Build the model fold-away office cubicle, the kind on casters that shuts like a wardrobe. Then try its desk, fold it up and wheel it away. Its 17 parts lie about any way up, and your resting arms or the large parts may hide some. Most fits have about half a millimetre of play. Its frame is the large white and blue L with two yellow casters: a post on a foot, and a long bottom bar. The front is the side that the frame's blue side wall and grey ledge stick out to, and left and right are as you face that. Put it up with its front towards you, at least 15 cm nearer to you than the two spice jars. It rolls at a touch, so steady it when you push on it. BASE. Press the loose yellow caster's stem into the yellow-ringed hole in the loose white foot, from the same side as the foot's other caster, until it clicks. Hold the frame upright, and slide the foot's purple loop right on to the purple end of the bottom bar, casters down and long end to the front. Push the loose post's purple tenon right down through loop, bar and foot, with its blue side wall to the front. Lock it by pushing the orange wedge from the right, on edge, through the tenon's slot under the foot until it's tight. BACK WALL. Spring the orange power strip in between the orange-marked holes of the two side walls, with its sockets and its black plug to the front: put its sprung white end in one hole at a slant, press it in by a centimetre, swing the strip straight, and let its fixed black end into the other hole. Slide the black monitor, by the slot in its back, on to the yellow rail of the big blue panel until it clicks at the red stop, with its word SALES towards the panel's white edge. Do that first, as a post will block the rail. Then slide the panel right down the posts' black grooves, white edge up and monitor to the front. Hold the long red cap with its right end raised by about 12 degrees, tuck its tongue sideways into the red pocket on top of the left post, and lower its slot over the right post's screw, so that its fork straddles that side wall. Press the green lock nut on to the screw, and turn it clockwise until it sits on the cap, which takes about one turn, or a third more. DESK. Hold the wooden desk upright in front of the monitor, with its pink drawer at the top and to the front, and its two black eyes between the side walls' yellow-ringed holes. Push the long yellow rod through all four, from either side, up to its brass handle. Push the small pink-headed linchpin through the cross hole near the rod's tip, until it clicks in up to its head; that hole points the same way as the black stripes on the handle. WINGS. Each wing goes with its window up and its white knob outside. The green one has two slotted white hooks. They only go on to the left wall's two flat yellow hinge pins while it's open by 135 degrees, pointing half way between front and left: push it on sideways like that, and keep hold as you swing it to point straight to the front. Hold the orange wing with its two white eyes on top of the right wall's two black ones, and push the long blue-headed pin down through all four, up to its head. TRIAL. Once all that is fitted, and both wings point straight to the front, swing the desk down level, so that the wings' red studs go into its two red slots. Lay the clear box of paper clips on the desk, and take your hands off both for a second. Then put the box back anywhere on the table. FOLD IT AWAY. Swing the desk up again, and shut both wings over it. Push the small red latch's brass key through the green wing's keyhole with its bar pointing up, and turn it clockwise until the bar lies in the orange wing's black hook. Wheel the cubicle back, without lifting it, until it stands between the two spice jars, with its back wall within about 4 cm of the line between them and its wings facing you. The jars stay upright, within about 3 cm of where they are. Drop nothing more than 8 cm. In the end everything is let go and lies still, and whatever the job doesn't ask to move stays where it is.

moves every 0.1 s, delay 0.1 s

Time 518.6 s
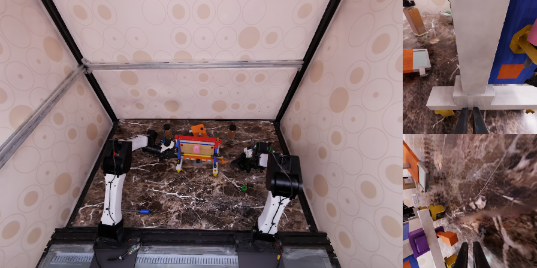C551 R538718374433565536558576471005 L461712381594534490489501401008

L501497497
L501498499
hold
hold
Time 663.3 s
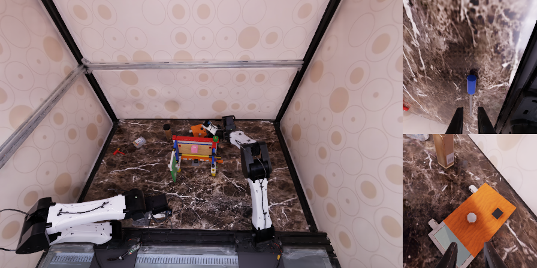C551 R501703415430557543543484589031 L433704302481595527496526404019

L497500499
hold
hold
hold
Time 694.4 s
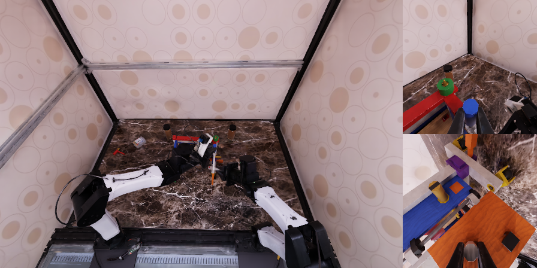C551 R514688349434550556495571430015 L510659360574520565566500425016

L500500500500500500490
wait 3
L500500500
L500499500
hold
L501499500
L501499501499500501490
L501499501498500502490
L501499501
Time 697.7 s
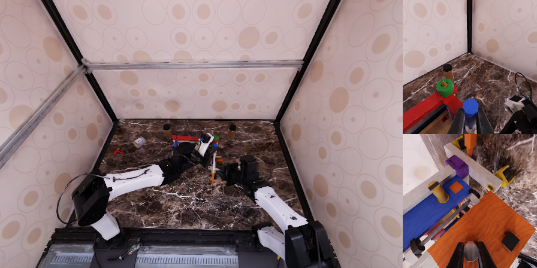C551 R514688349434550556494571429015 L511659360573523564566500425016

L499515500
L499516500
L499518500
R498500499 L499520499
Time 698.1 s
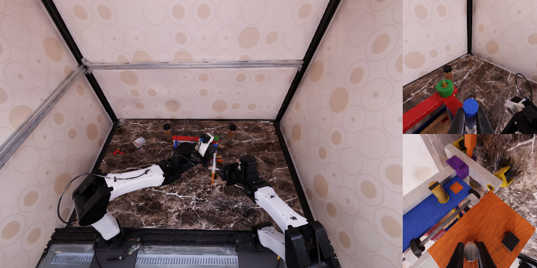C551 R514688349434550556494571430015 L511659360574521564566500425016

R498500499 L498522499
R498500499 L498523499498500502490
R498499499 L498522499498500503490
R498500499 L498521498497500503490
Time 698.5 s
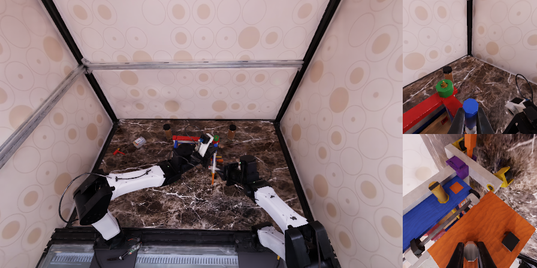C551 R515688349434550556494571430015 L511660360574519565566500425016

R498500499 L500500500500500500490
R498500499
hold
hold
L500500500500500500509
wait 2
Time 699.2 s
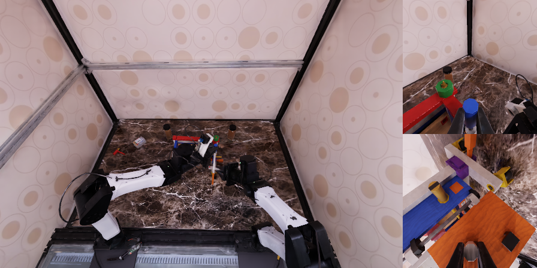C551 R514688349434550556494571429015 L511660361574519565566500425016

hold
hold
hold
hold
L499500500
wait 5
L499500499500500500514
L499500499500500500505
hold
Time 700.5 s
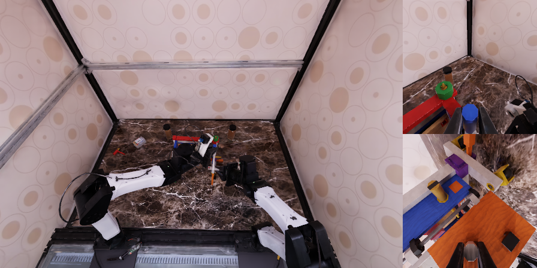C551 R513688348432550554496571429015 L511659361574518565566500425026

R506500504501503500490 L498503500499500501495
R507499506501505500490 L498504500
R507499506501505500490 L498504499
R506499505501504500490 L498504500
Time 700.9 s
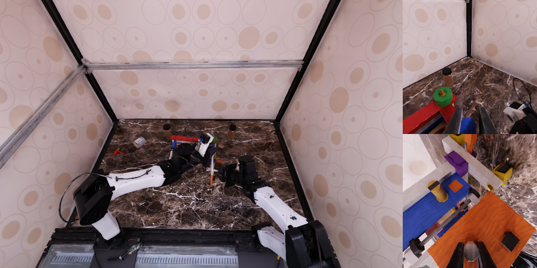C551 R512688347431550553497571429015 L512659360574518564565500424021

R506499505501504500490 L498504500
R505500505500504500490 L498504500
R505500504500503500490 L498504500
R504500504500503500490 L498504500
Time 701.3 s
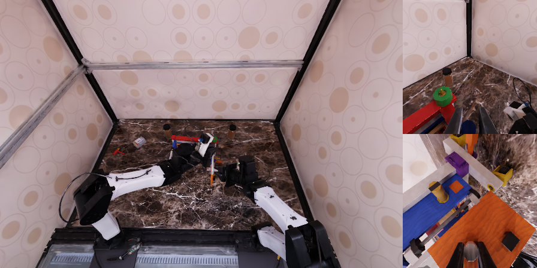C551 R512688348432550553497571429015 L512659360574518564565500424021

R503499503 L498504500
R502500502 L498503500
R502500502 L499503499
R502500502 L499502499
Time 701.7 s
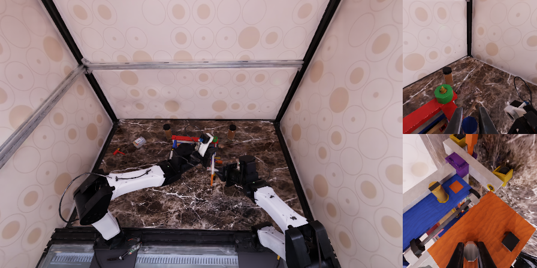C551 R513688348432550554496571429015 L511659361574519564566500424021

R502500502
hold
hold
hold
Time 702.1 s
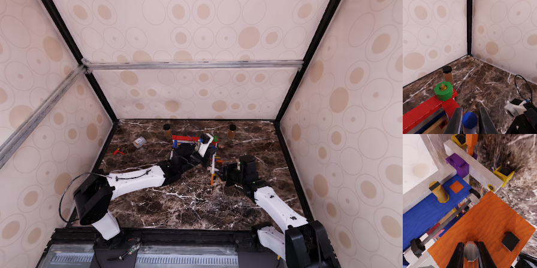C551 R513688349433550554495571429015 L511660360574520564566500424021

hold
hold
hold
L500498500
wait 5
L500498500
hold
hold
R500500499500500500514
R500500500500500500514
R500500500500500500512
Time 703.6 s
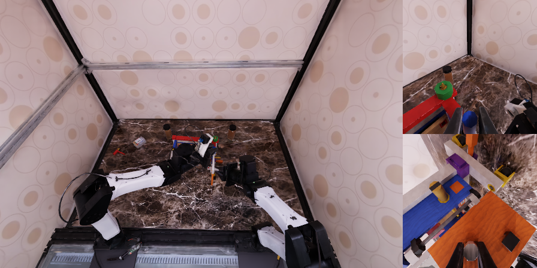C551 R514688349433549556494572430027 L511660360574520564566500424021

R498502496
R497502496
R497502496
R497502496
R498502496
R499502497
R499502497
R499502497
R499502498
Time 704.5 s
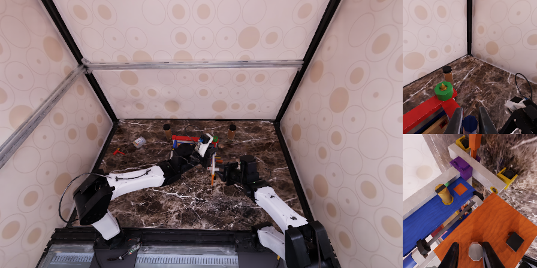C551 R514688349434549556494571430027 L511660360574520564566500424021

R499502498
R499501498
R499501499
hold
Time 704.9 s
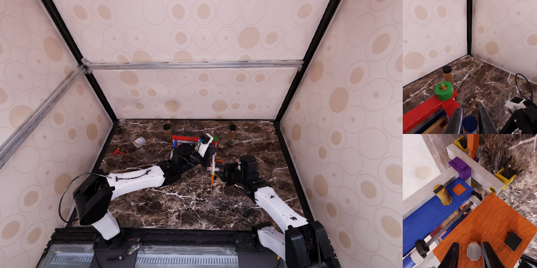C551 R514688349434550556494571430027 L511660360574520564566500424021

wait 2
R504497495 L496495496
R509494492 L492491493
R515489487 L486486488
R520487485 L482486485
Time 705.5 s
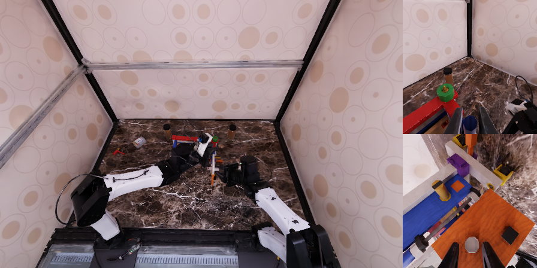C551 R515686347433549556494571430027 L509655359574517565566500424021

R520492488503497496500 L472497487496503507500
R518498491506493494500 L464508491492507512500
R513501495506492494500 L467517495491508514500
R509503501509490492500 L465526496490510517500
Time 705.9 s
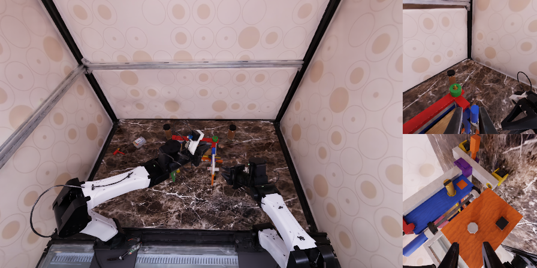C551 R522684344433549556498574433027 L498648357575520563565500424021

R505504505513488491500 L466532493488513520500
R504504507513489492500 L471530492489513519500
R504504510515489492500 L468524491489514518500
R504503512518488491500 L467517487489516517500
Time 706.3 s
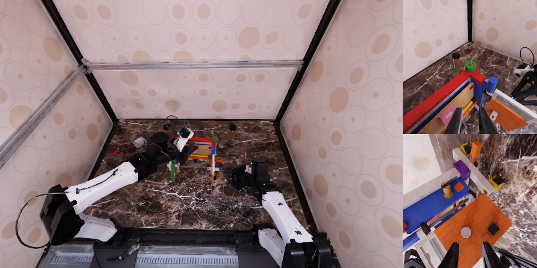C551 R523687345431550553510579439027 L487655357575538554558502419021

R504504511517489492500 L468514488490515515500
R505504512518488492500 L465514486489515515500
R505503512519488491500 L464517483488517515500
R505503513518489492500 L466517483488516514500
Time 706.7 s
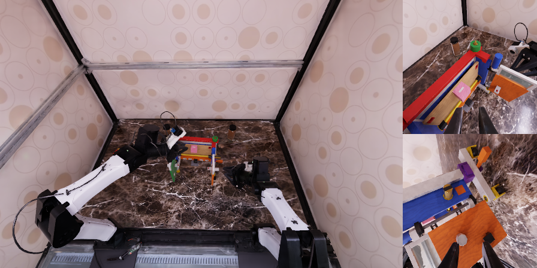C551 R524690347429548551522584451027 L475656357573552544550502413021

R504503512518488492500 L464517483487516514500
R504503513519488491500 L464520482485517515500
R504503513518488492500 L466522483484516514500
R505502514519488492500 L464526483483518513500
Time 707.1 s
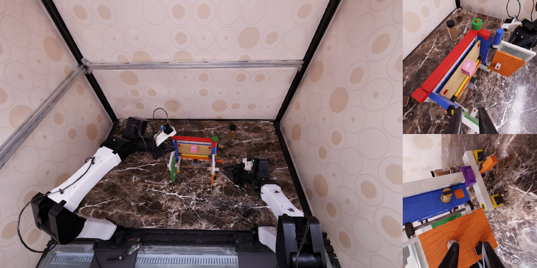C551 R524693349427548549534587465027 L462656357569564533542502409021

R505501515520488492500 L462528481483519512500
R505498515520489492500 L464526483483519510500
R505497516520489492500 L472532489486519504500
R505496517520489492500 L482537495489520498500
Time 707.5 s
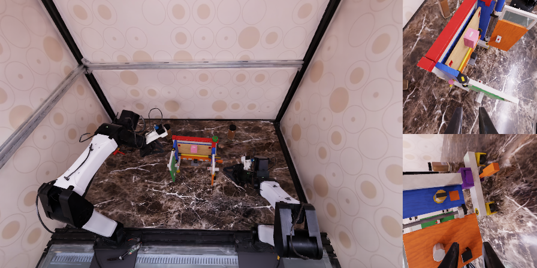C551 R525697350425547547543588479027 L449662357564575517530496405021

R506496519520488492500 L486543502491520493500
R505494516517491494500 L493532501493516493500
R505494516517491494500 L500530505496513489500
R505495515517491494500 L506528508499512486500
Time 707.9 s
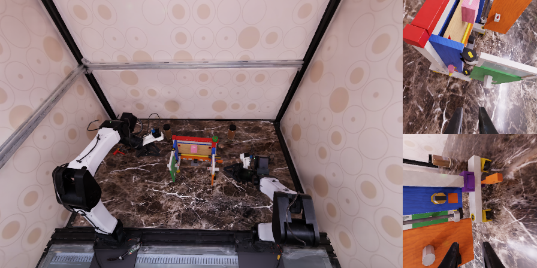C551 R526699353424547545550587495027 L444673360567574505517492402021

R505498517517490494500 L507536514499511483500
R505497515515492495500 L505535513498509486500
R505497515516492495500 L506536514499508485500
R505497515517491494500 L507534515501508483500
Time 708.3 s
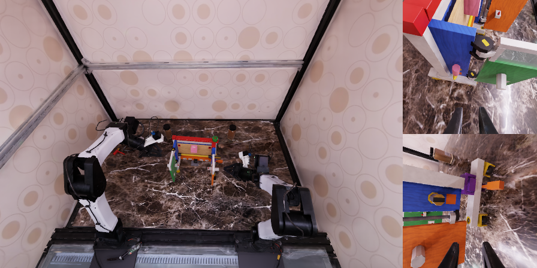C551 R526701355423546543554584507027 L445682366575567501508492401021

R506498517517490493500 L508538517501508481500
R506497515515492495500 L506535512499507484500
R506498514515492495500 L507534512500507484500
R506501513514491494500 L507532514501507482500
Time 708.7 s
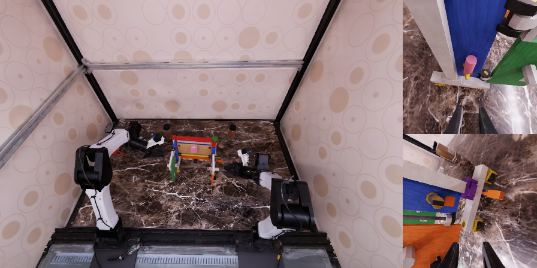C551 R527702357422546543558579522027 L446693371582557498501495400021

R506502515515490494500 L507536518502506481500
R505500513513492495500 L505529514501505484500
R505501511513491495500 L508528512501504484500
R505503512514489494500 L513526514502505482500
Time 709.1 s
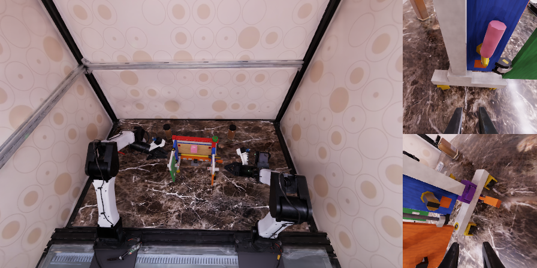C551 R528704360421546541560572535027 L447704377588548495495499400021

R506504513514489494500 L514527515501505482500
R507507513516488492500 L511522506498503486500
R507508512518486491500 L507511497496502490500
R507510514520485490500 L505500495496501493500
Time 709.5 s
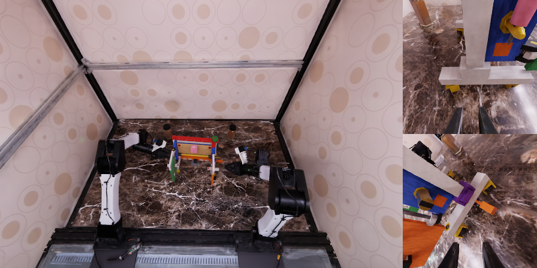C551 R529707363421547539561560552027 L449711382592539494491504400021

R508510515521484490500 L504500494495501494500
R508511514521483490500 L504501494494500494500
R508511514521483490500 L504502493493500494500
R507511513520483490500 L503504493493500496500
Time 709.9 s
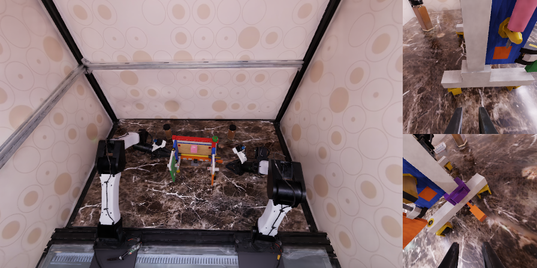C551 R531711368420549536557541571027 L449709382593536494491506401021

R507512512520483490500 L502505493494500497500
R505508508514487493500 L502504495496500499500
R506509507513489494500 L501502497
R506508506511490494500 L501501498
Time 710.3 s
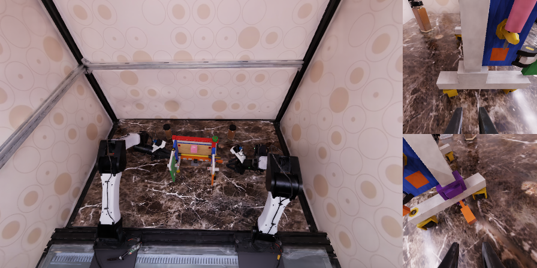C551 R532713371420550533549522585027 L450710381594534492491502400021

R507509507511490494500 L501502498
R506508506507493496500 L500502498
R504507505506494496500 L500502498
R501508504505495497500
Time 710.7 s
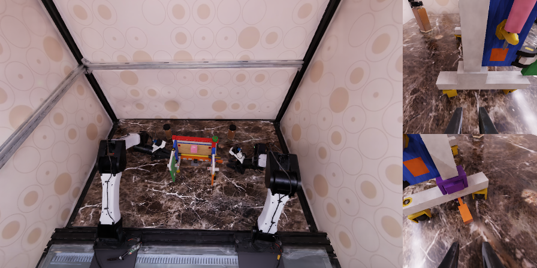C551 R532715372420551531542510590027 L450710381594534492491501400021

R500508506505495496500
R498509507505495496500
R500507507503497497500
R500505505502498498500
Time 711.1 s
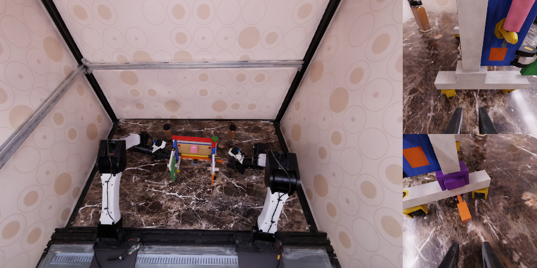C551 R532716373420552531538504592027 L450711380594534492491501400021

R501504504
R501504504
R501504504
R501504503
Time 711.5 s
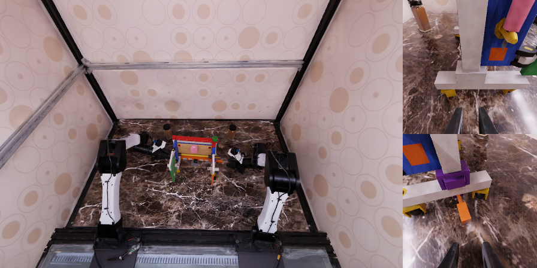C551 R532717374420552531537502593027 L450711380594534492491501400021

R501503502
R500502501
hold
hold
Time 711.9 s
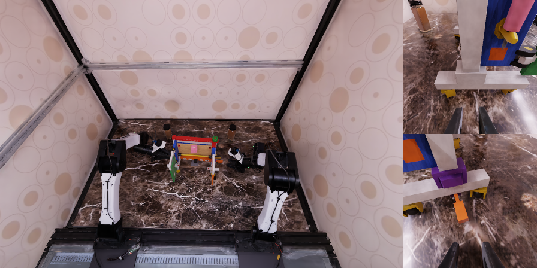C551 R532717375421552531537502593027 L450711380594534492491501400021

hold
hold
R500501499499500500480 L504500500500500500488
R500501499499500500480 L509500499500500500488
R500500499499500500490 L513500500501500500494
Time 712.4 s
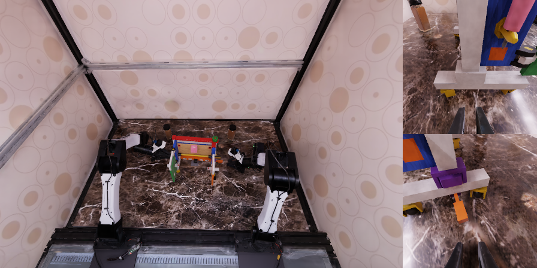C551 R532717374421553530537502593005 L451711380594534491491499400009

L514497501
L509492505504500500500
L507488507505499500500
L506486508505499500500
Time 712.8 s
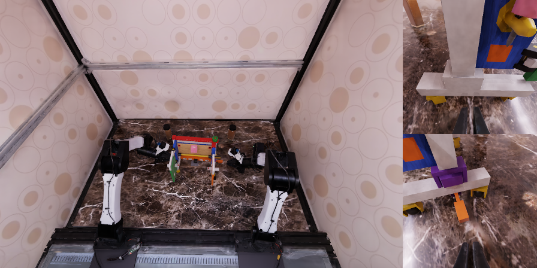C551 R532718374421553530537503593005 L454714378593534489490495401009

L508486507506499500500
L508486506506499499500
L507487506506499499500
L505487507506499499500
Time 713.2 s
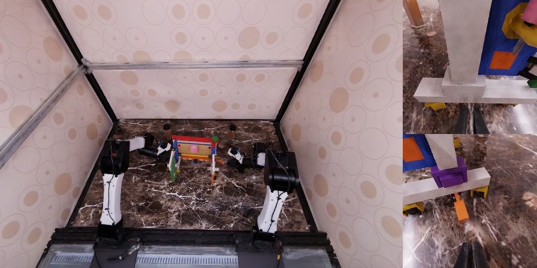C551 R532718374421553530537503593005 L457714378593534490491495401009

L505486507506500499500
L504486507506500499500
L503485506506500499500
L501485507506500499500
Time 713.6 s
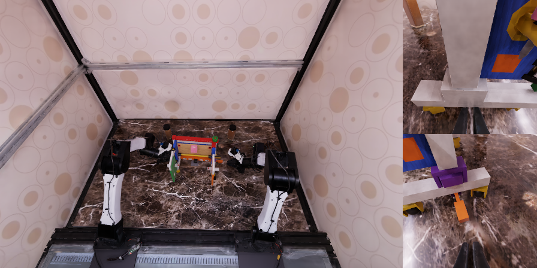C551 R532718374421553530537503593005 L458714378593534490491495401009

L501485507506500499500
L501485506506500499500
L501485506506500499500
L501486506505500499500
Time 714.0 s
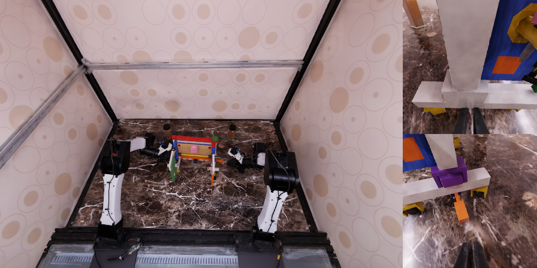C551 R532718374421553530537503593005 L458713378594534491491497400009

L500491505504500499500
L500496503
L500499502
L500499502
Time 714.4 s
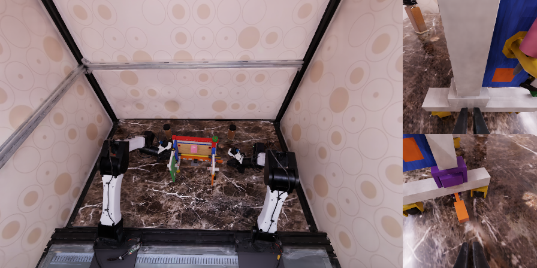C551 R532718374421553530537503593005 L458711379594534492491500400009

L500499502
hold
hold
hold
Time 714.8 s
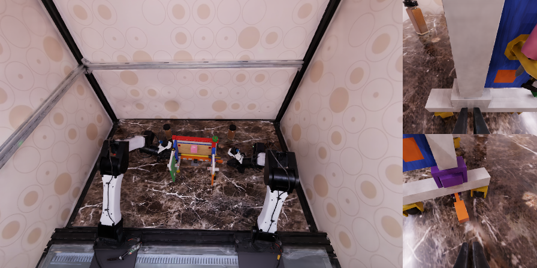C551 R532718374421553530537503593005 L458711380594534492491501400009

hold
R497500501
R494500502
R493499503
R493499504
R493499504
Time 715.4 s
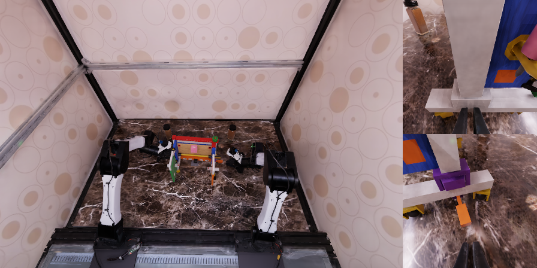C551 R530718374420553529536503593005 L458711380594534492491501400009

R494499505
R493500504
R494500503
R494499502
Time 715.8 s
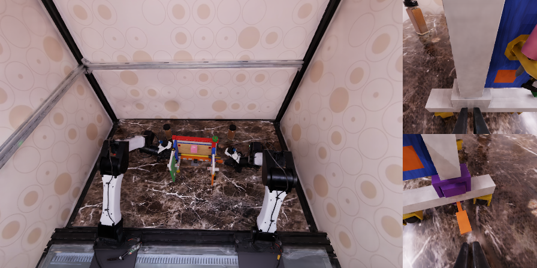C551 R528717375420553529536502593005 L458711380594534492491501400009

R494499501
R493499500
R493498499
R495498498
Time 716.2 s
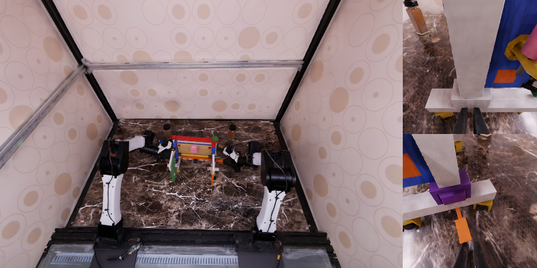C551 R525717376420553529536502593005 L458711380594534492491501400009

R498499497
R499499497
R499498497
R499498497
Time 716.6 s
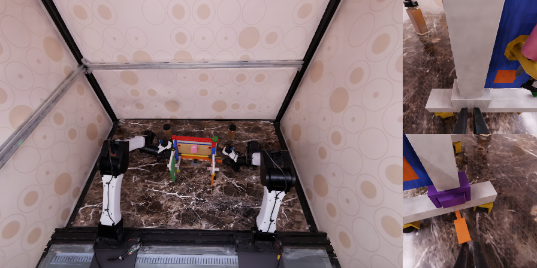C551 R525717376421553529536502593005 L458710380594534492491501400009

R499498497
R499498497
R499498499
hold
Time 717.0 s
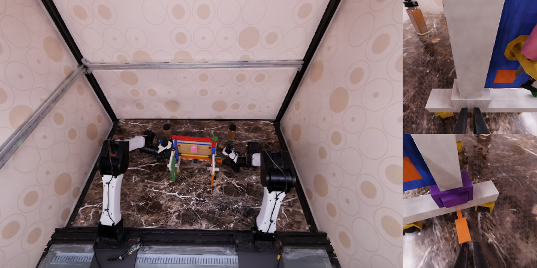C551 R525717375421553530537503593005 L458710380594534492491501400009

hold
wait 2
R496499498500499501500 L503499498
R493499497500498502500 L505498498499501499500
R490497496500497503500 L508497496499502498500
